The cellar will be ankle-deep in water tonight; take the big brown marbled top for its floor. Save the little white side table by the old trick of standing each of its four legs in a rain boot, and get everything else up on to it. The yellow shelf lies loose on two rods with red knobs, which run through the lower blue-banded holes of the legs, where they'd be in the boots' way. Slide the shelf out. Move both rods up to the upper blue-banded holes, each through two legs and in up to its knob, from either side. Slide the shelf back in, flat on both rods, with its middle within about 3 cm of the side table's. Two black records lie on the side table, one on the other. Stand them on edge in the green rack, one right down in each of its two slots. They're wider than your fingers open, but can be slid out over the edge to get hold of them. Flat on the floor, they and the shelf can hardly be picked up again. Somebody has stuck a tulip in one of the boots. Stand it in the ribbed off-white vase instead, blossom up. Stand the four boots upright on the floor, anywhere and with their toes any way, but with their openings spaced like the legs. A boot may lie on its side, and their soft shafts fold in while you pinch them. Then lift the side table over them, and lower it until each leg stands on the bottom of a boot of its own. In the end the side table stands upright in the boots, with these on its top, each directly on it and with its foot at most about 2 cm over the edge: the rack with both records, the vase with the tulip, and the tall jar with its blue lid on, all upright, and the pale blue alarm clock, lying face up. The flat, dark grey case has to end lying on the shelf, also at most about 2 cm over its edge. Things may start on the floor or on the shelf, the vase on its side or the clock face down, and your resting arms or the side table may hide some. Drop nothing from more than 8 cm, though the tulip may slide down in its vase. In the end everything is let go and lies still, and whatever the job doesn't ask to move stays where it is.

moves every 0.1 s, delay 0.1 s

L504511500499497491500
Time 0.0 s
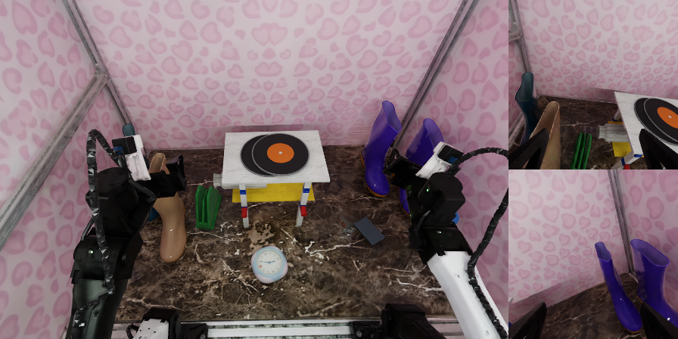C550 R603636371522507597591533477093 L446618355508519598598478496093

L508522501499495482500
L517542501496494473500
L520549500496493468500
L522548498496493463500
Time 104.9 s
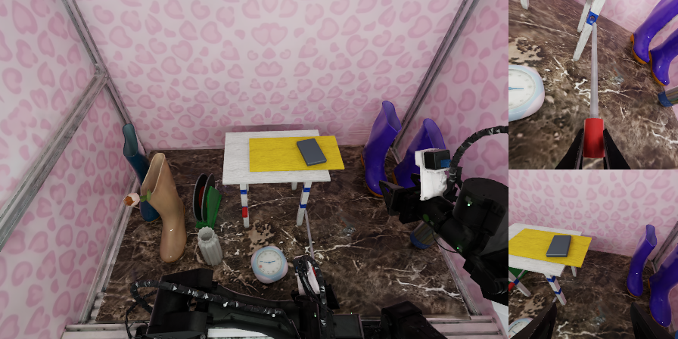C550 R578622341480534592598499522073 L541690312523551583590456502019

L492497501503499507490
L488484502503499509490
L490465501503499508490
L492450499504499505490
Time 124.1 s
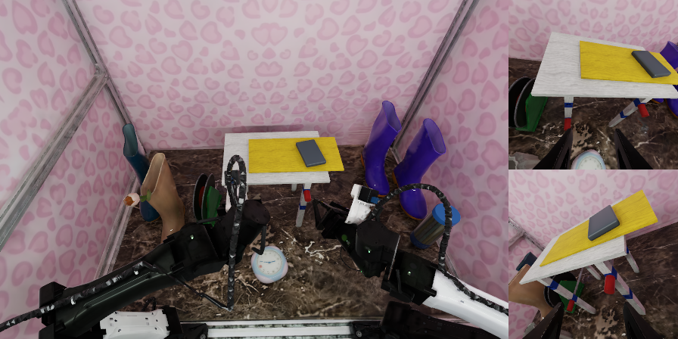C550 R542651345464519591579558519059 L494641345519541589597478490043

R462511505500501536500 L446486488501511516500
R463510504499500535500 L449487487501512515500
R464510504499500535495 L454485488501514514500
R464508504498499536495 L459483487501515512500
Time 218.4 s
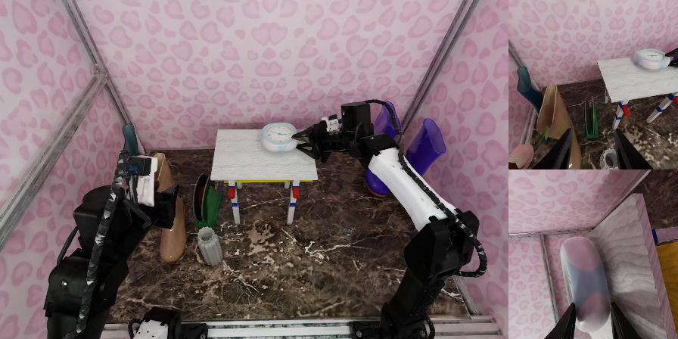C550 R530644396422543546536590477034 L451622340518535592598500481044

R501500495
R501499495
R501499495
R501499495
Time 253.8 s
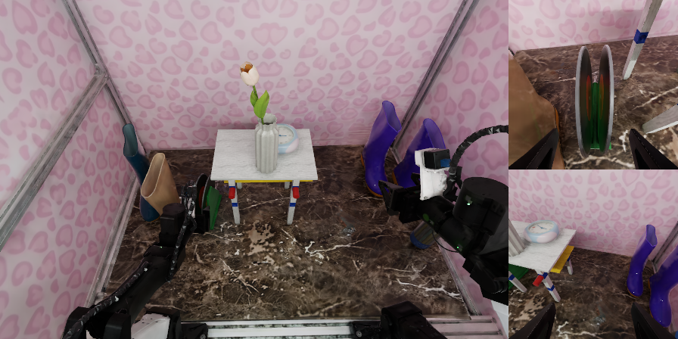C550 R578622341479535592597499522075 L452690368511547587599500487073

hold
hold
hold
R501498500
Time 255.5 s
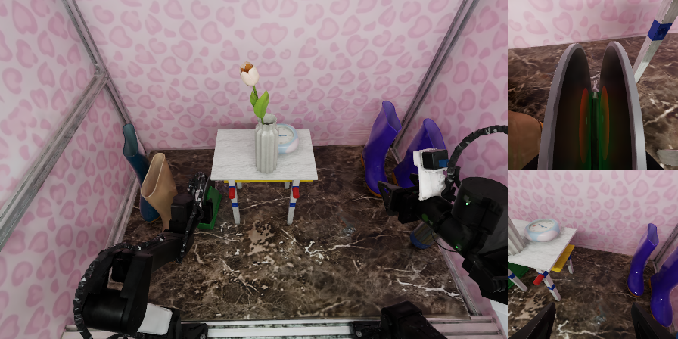C550 R578622341479535591597500523075 L453698381511548587599500487055

L501499503
L500500501500501500481
L500501501500500500481
L500500500500500500489
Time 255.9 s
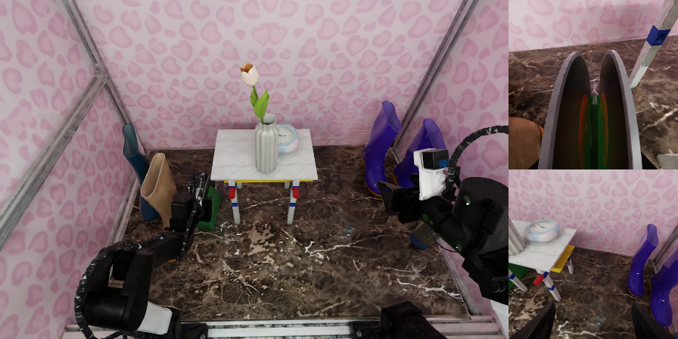C550 R578622341479535591597500523075 L454697382511548587599500487048

L499500501500500500489
L499500501500500500489
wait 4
L499495497498500500490
L499489495496500500490
L499478495496500500490
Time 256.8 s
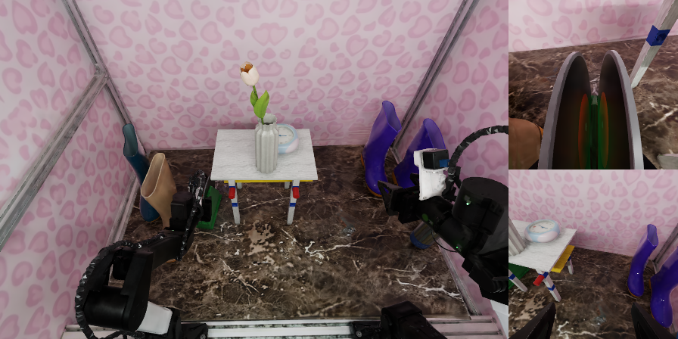C550 R578622341479535591597500523075 L454697382512548587599500486048

L500468494
L501458497502500500490
L502449503507500499490
L502452507510500498490
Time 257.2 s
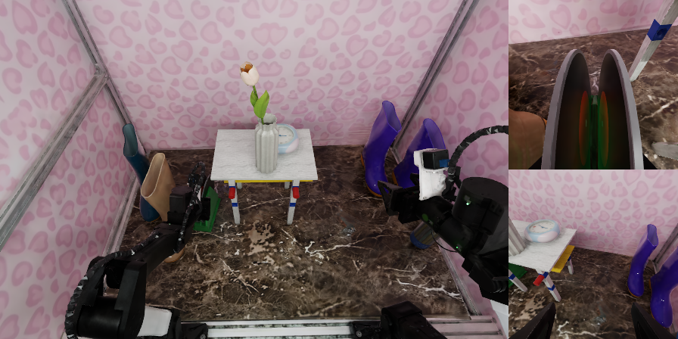C550 R578622341479535591597500523075 L453695380511557582599500486048

L503454509513500498490
L503455511515500498490
L503455511516500498490
L503455511516500498490
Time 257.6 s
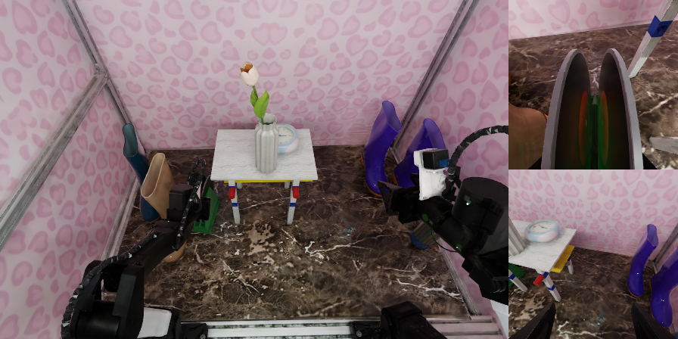C550 R578622341479535591597500523075 L453695379511559580599500486048

L503455511516500498490
L503457512515500498490
L503464512513500498490
L502474511510500498490
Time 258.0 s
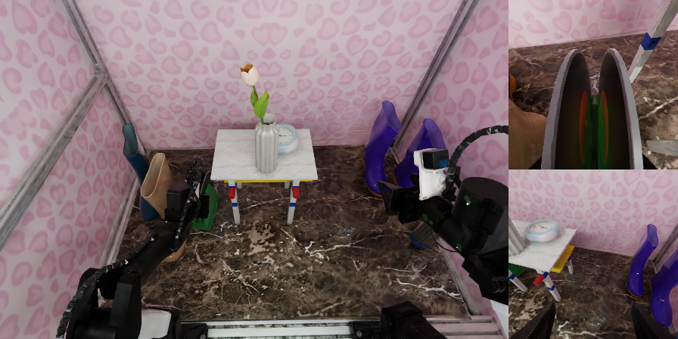C550 R578622341479535591597500523075 L453689379511555583599500486048

L501484507507499499490
L501492504504499499490
L500496502
L500497501
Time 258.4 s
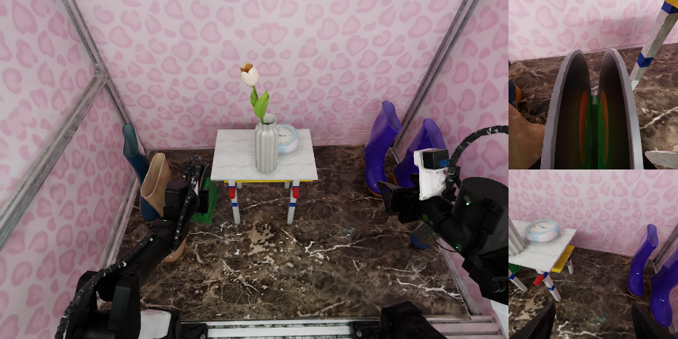C550 R578622341479535591597500523075 L453684382511549586599500487048

hold
hold
hold
hold
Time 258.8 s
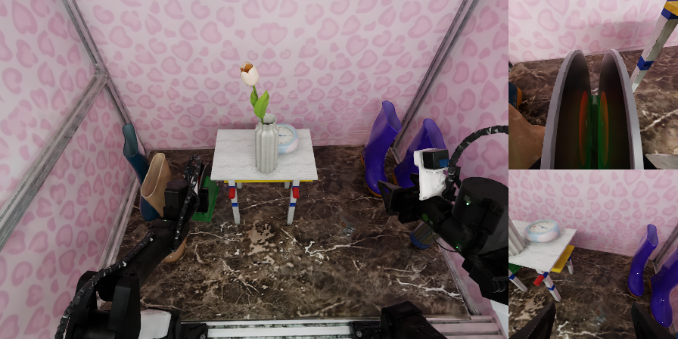C550 R578622341479535591597500523075 L453683382511548587599500487048

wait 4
L498499484496501501490
L496497469492501501490
L494487452491501502490
L493485442490501502490
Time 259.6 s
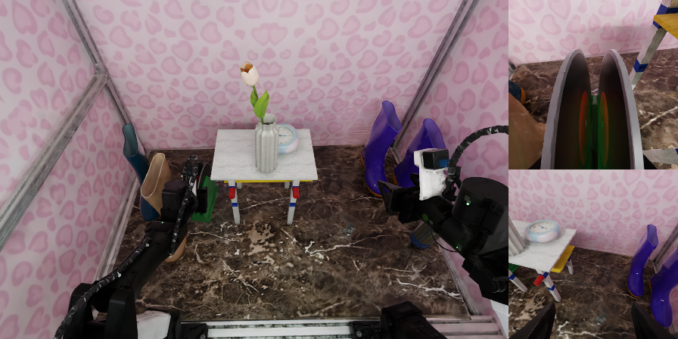C550 R578622341479535591597500523075 L453678378511547588599500487048

L492486438488501502490
L492489438486501502490
L492488440485501502490
L493483441487501502490
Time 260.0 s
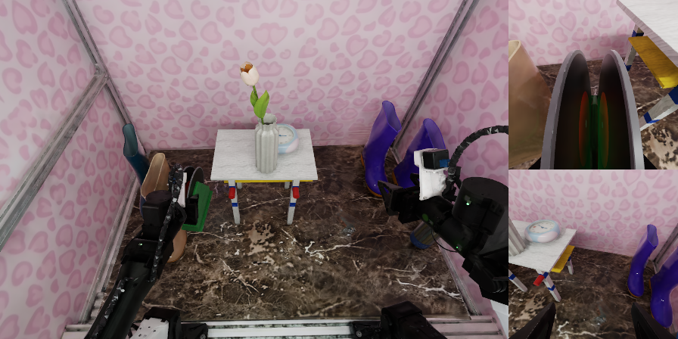C550 R578622341479535591597500523075 L450665361511545589599500487048

L495477445488502502490
L497475449488502502490
L501471456488502502490
L504470461487502503490
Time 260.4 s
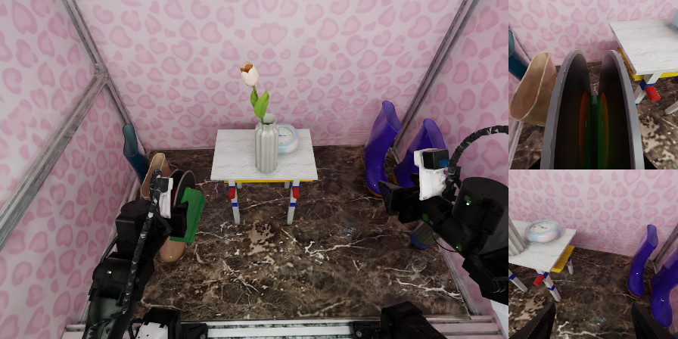C550 R578622341479535591597500523075 L449648345512544589599500486048

L508467469488503503490
L509464476488502504490
L515463488489503504490
L520465498489504505490
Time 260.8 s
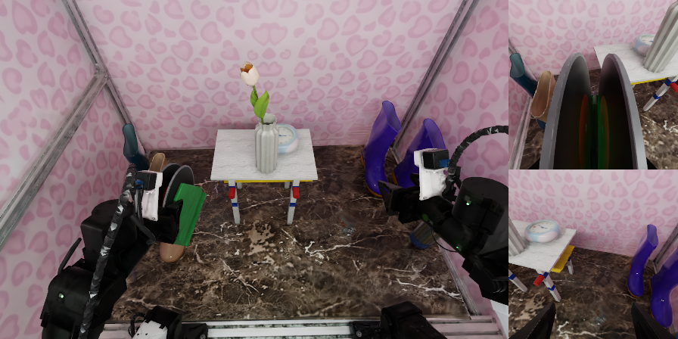C550 R578622341479535591597500523075 L454626334520540589598499478048

L527469514490504505490
L531471526492504505490
L532483543493503505490
L533495555494502505490
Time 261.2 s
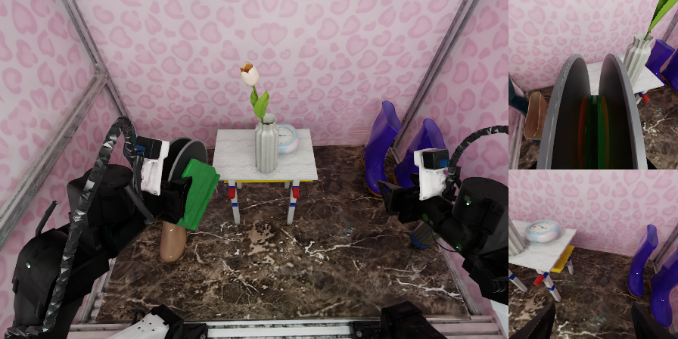C550 R578622341479535591597500523075 L464606336529539587595498469048

L533509562493502505490
L533513566494502505490
L532509566496503503490
L532505566498503503490
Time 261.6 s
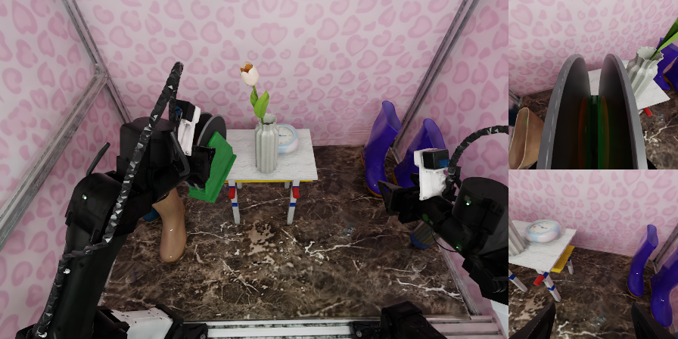C550 R578622341479535591597500523075 L474607355528546584595499469048

L531504565499503502490
L530505563499503502490
L524510554
L519514546499501502490
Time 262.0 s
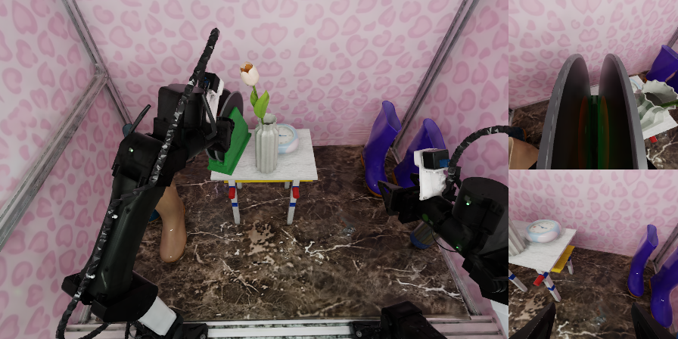C550 R578622341479535591597500523075 L483605374530545584595499467048

L512522536497501503490
L509525531496501503490
L506520524497501503490
L504515518
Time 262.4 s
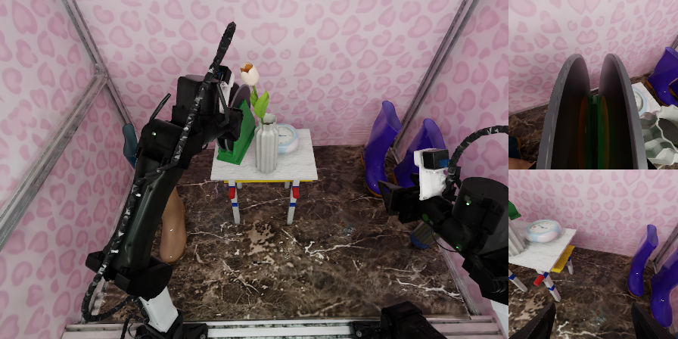C550 R578622341479535591597500523075 L487608383529546584595499467048

L503511512
L503509510
L502510509
L502511509
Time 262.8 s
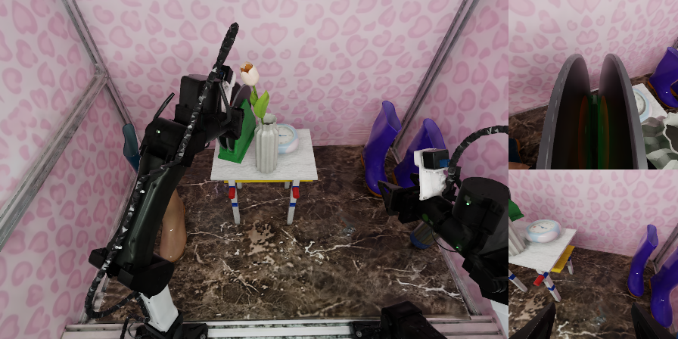C550 R578622341479535591597500523075 L487609385529546584594499467048

L502511509
L502509507
L501506504
hold
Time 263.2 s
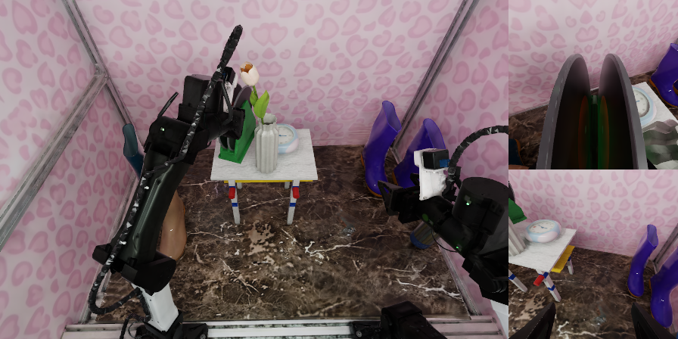C550 R578622341479535591597500523075 L488612387529548583594501467048

L499497498
L499497497
L499498497
L499499498
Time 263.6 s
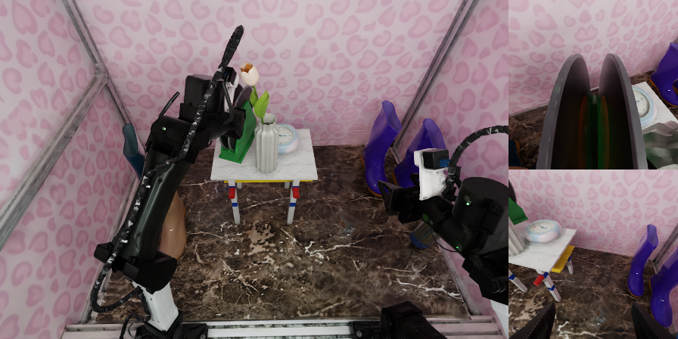C550 R578622341479534591597500523075 L488612388529548583594501466048

L499500498
L499500498
L499500498
L499500498
L499500498
L499503499502500499490
L500507501505500498490
L499514499504500499490
L498513498505500499490
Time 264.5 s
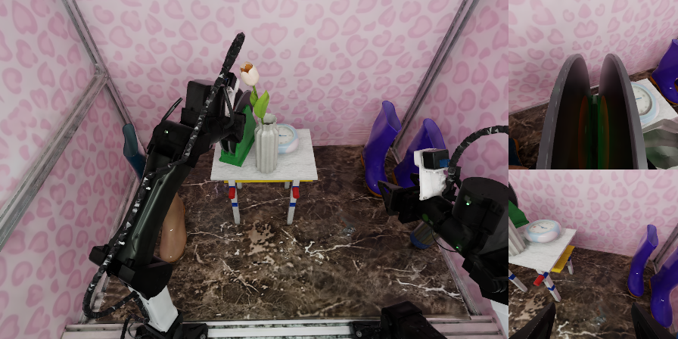C550 R578622341479534591597500523075 L488616387529549582594501466048

L499506499505500498490
L499501499506500498490
L499498500505500498490
L499503500503500499490
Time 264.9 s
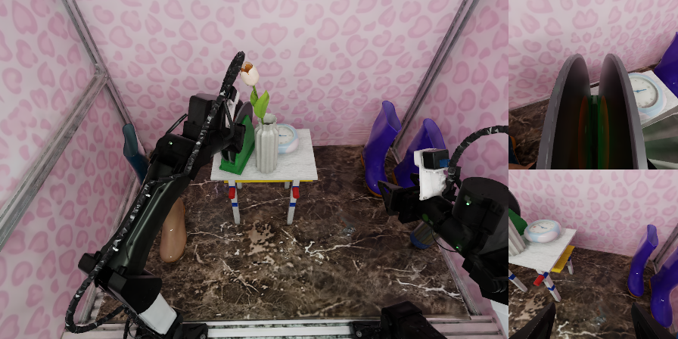C550 R578622341479534591597500523075 L487622386529549582594501466048

hold
hold
hold
hold
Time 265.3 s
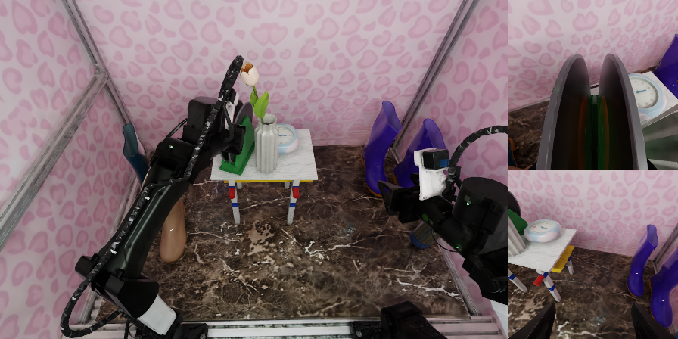C550 R578622341479534591597500523075 L487623386529547583594501466048

R514507503503511500500 L499501500500500501517
R529514507506521500500 L499501500500500501517
R542532509507531500500 L499502499499500501513
R548543510507536501500 L498520498493500504500
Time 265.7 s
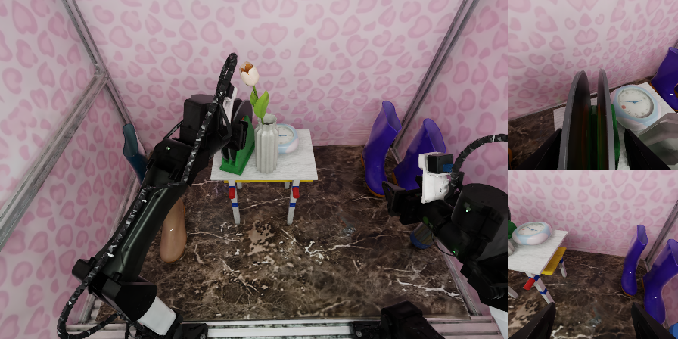C550 R583625341489531594599498512075 L487616387531538587594500466063

R550548510507538501506 L494534488488500506500
R551546508509539501506 L490537476486499507500
R551543507510539502506 L486533463487499507500
R550543506511538502500 L482523453489499505500
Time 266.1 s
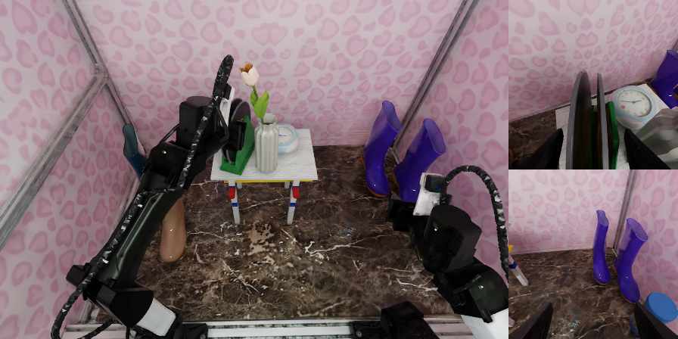C550 R596643344522528593598496478081 L486616384531538587594500466063

R550542506512538502500 L478519449491499504500
R551543505513539502500 L476522449491499504500
R548541503513537502505 L469530450491497504500
R544539504513535501505 L462535451492495504500
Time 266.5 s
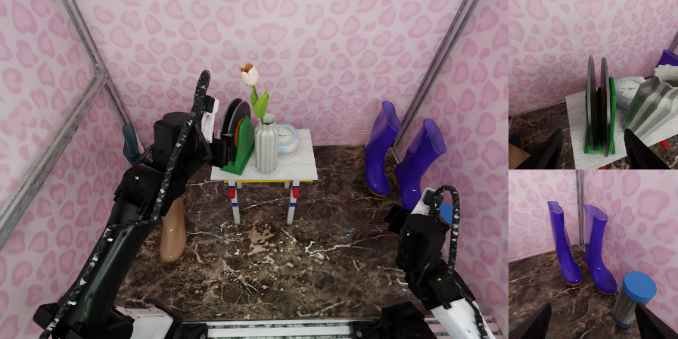C550 R610660347553523582584498446085 L478613369530535589595501468063

R540536503513532501500 L457538450492494503500
R538533501513530501500 L454535450492494503500
R535530499513528500500 L457534454492495503500
R533529498512526500500 L462537457491497503500
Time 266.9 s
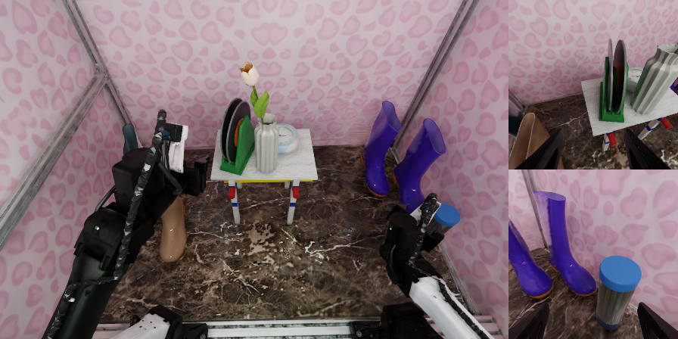C550 R622676349576520562564499423088 L464614353524529593597500475063

R528532496507522499500 L470538466489497503500
R524534494502519499500 L476537474489497503500
R516521493502513499500 L490533485488500502500
R509510493503508500500 L500537496485503502500
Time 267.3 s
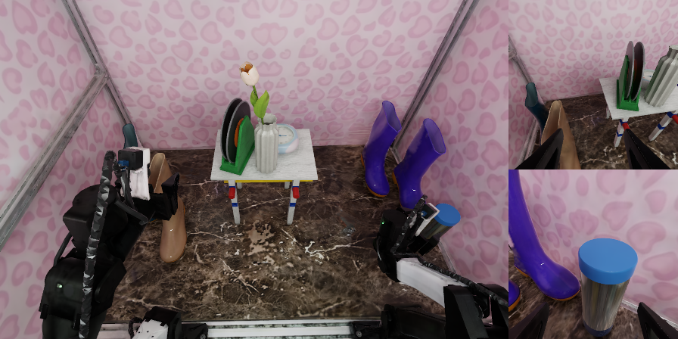C550 R630688350587519546547497412088 L450613341516522596599501484063

R504501492504505500500 L506536500485504502500
R503502491502504500500 L506535500485504502500
R503504491500504499500 L505534500485503502500
R503505492499503499500 L505534500486503502500
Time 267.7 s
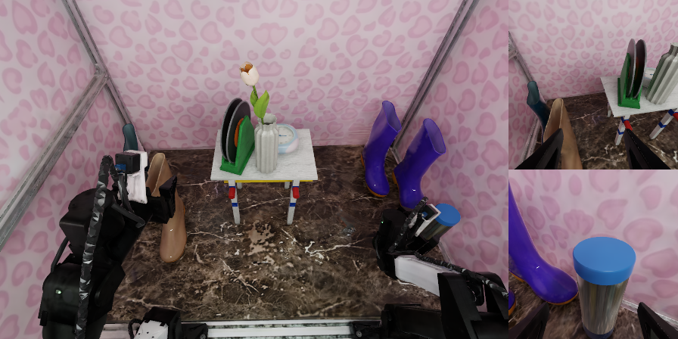C550 R631688351588518544544501410088 L450614340516523596599501483063

R502505492498502499500 L504531501487502502500
R501505495 L502525500489501502500
R501503497 L501515498493501501500
R500502499 L500507497497500500500
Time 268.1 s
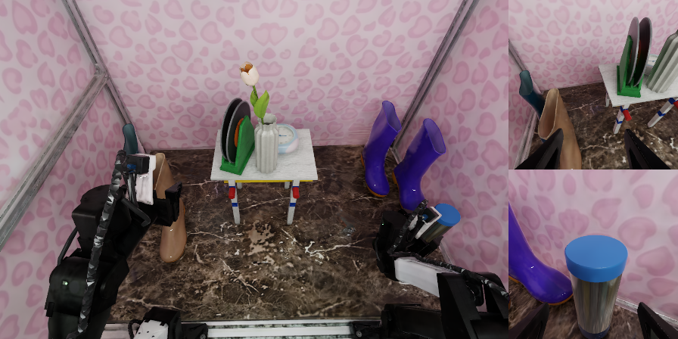C550 R631689349589517542542501409088 L451621341518533593598500481063

R500502499 L500501497
L500499498
L499498499
L499498499
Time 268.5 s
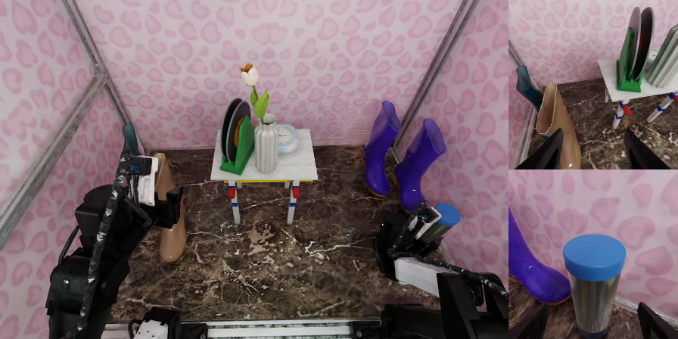C550 R631689348589517542542500409088 L451623340518535592598500481063

L500497500
L500498500
L500498501
L500498501
L500498501
L500498501
L499498501
L499498501
R510499510501498500500 L499498501
R521498519503496500500
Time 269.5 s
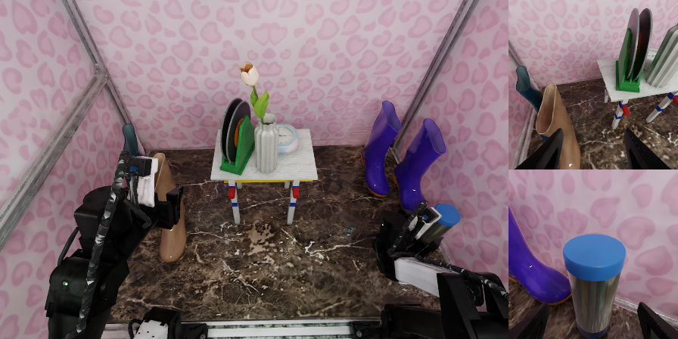C550 R632689348589517541542500409088 L451622340518535592598500480063

R529501522503496500500
R529498525505495500500
R523494524506496499500
R519492522506497499500
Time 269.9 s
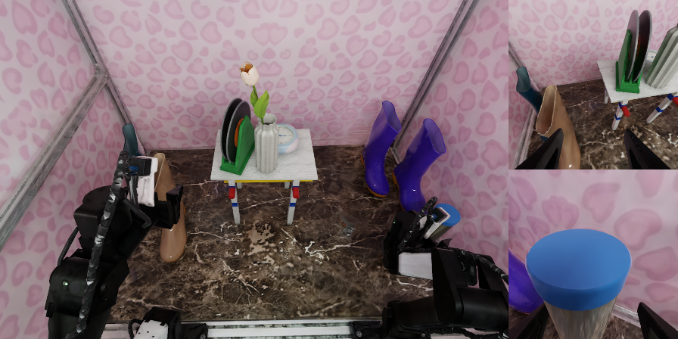C550 R642694350590520538540496408088 L451622340518534592598500480063

R511491517506497499500
R505489513506497499500
R501489512506497499483
R500490511505497499483
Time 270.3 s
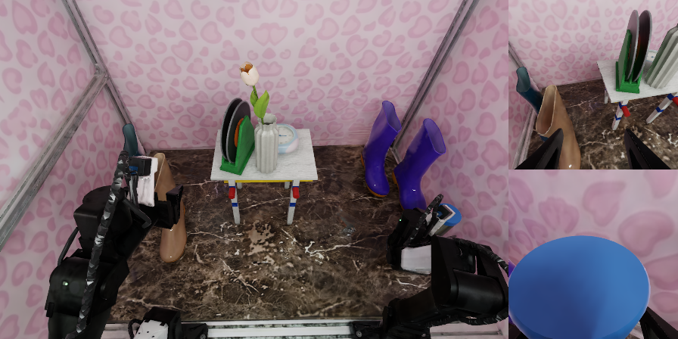C550 R645695352590520539540496408084 L451622340518534592598500480063

R500490510505498499491
R500491509504498499500
R501492507504499500500
R500495505
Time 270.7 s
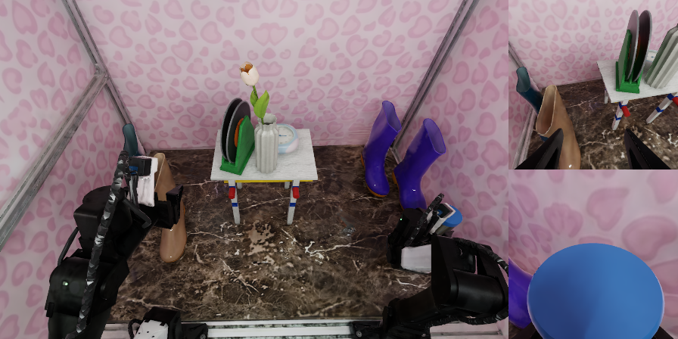C550 R645693354590518540541499409072 L451622340518534592598500480063

R500498503501499500482
R500499501501499500482
R500500501500500500486
R500500500500500500486
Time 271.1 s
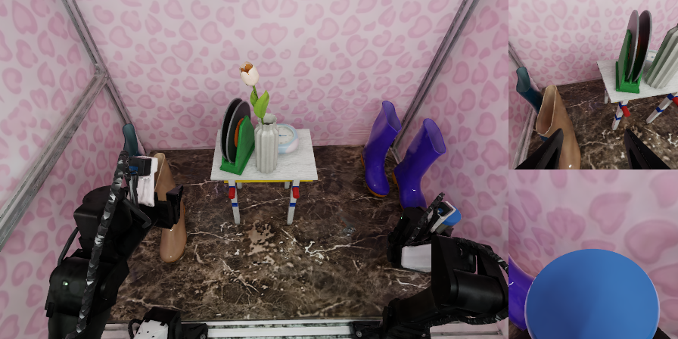C550 R645692355589518541542500409068 L451622340518534592598500480063

R500500500500500500486
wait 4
R499493498497500501490
R499485497494500502490
R499471498497500501490
R500458499503501499490
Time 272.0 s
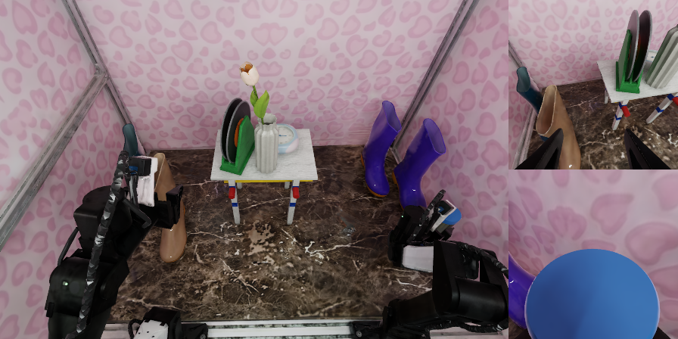C550 R645690355589520541543497410068 L451622340518534592598500480063

R501468500504501499490
R500483499
R500495498
R500495498
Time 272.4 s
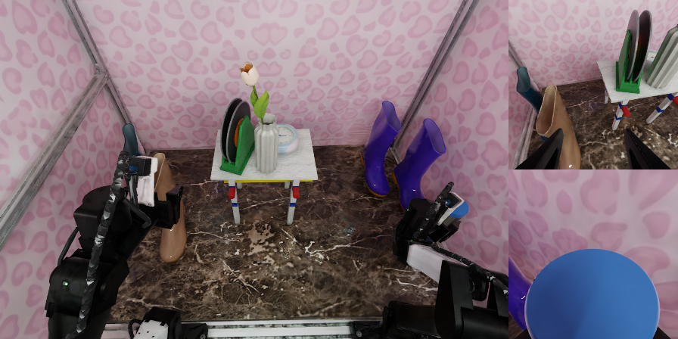C550 R645682355589519542543499410068 L451622340518534592598500480063

R500492499
R500491499503501499490
R500490499504501499490
R501491499504501499490
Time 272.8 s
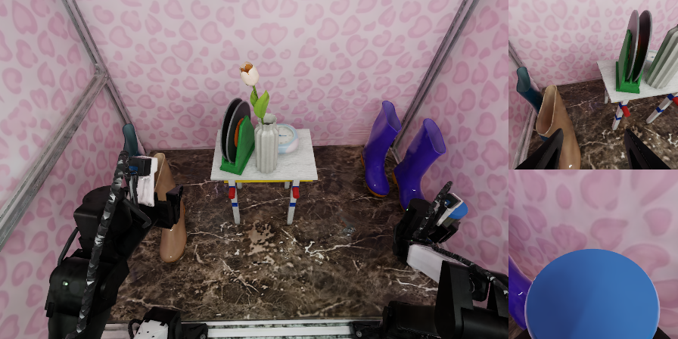C550 R645683355589520542543497410068 L451622340518534592598500480063

R501493499503501499490
R501495500
R501496500
R501497500
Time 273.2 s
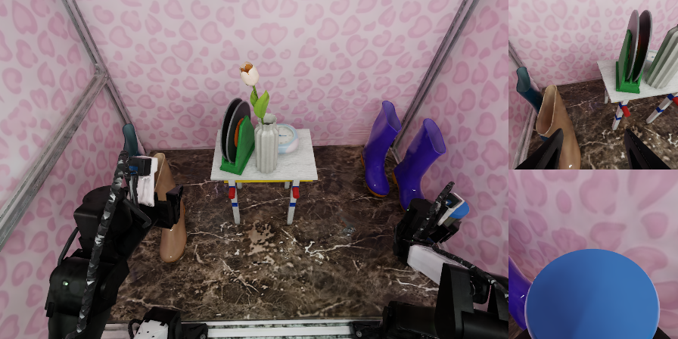C550 R645682355589519542543499410068 L451622340518534592598500480063

R501497500
hold
hold
hold
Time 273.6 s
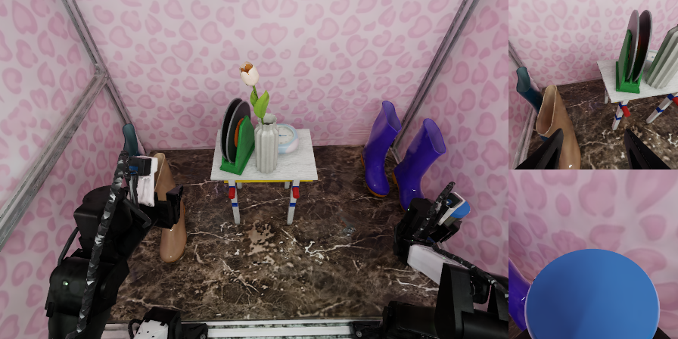C550 R645681355589518541542500409068 L451622340518534592598500480063

hold
hold
hold
R486496504495489501490
R473492508491478502490
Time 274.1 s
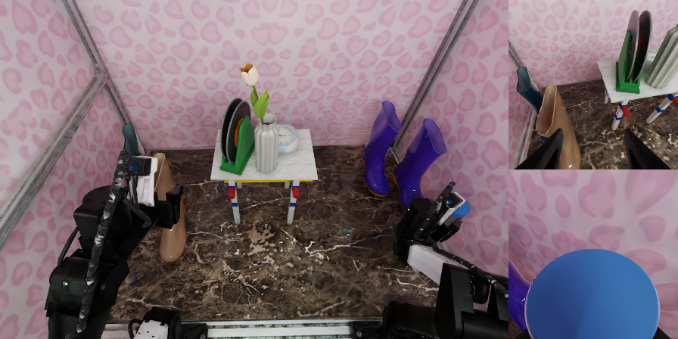C550 R645681355589517542542500409068 L451622340518534592598500480063

R460481510491469503490
R451478512490463503490
R446479514489461502490
R444479514488460502490
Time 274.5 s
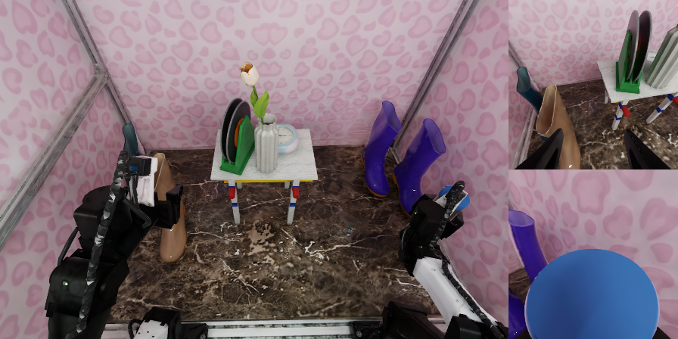C550 R636668355577515562562503422068 L451622340518534592598500480063

R441480513488460501490
R439478512489460501490
R436477510490460500490
R434475509491460500490
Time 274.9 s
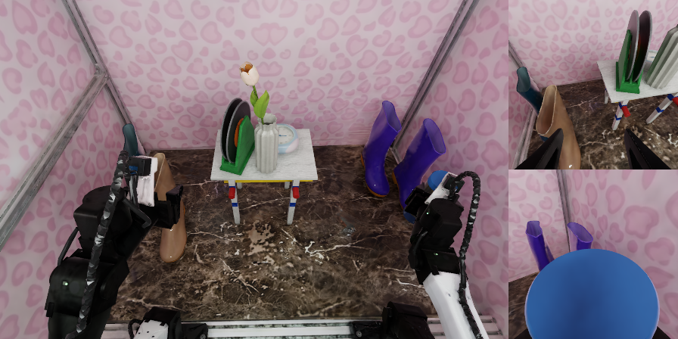C550 R621653358552516584585502448068 L451622340518534592598500480063

R433474507492462500490
R432472506493463500490
R432472504494464499490
R433473504494466499490
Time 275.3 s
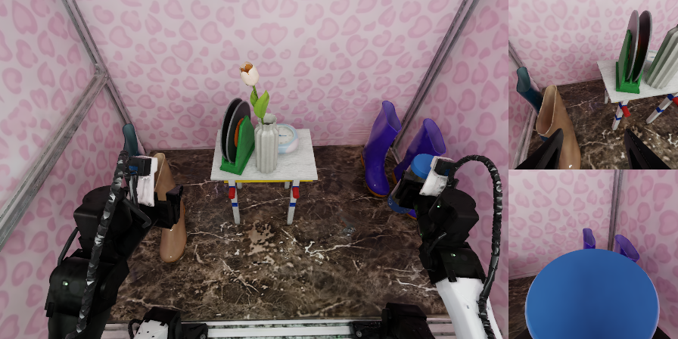C550 R603638359520515597598501479068 L451622340518534592598500480063

R433474503495467499490
R432478504494467498490
R432478502494468498490
R432476501495468498490
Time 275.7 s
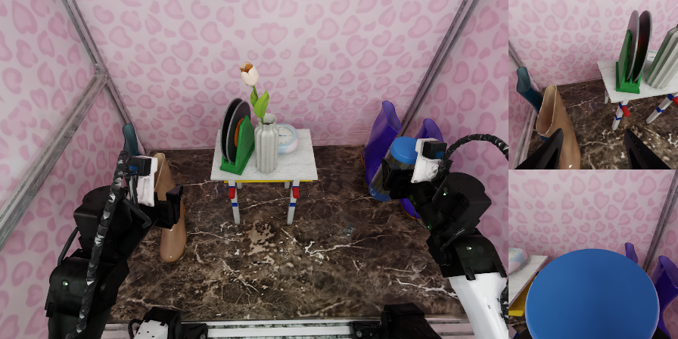C550 R584624360490515598599501510068 L451622340518534592598500480063

R432473499496467498490
R432473498496467498490
R431473498497466498490
R429472498498464498490
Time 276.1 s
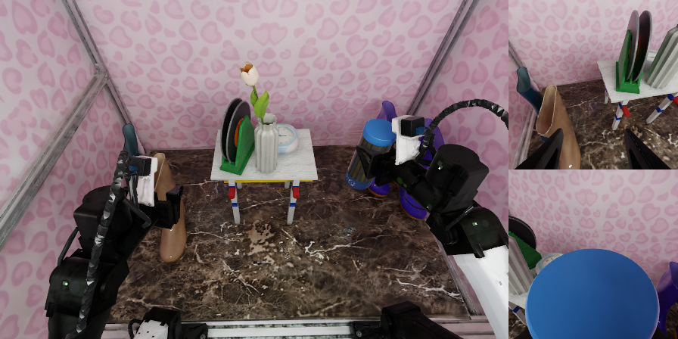C550 R565612362462516591592500539068 L451622340518534592598500480063

R427480505499462498490
R426489512499461497490
R430503520499463497490
R435510524499466497490
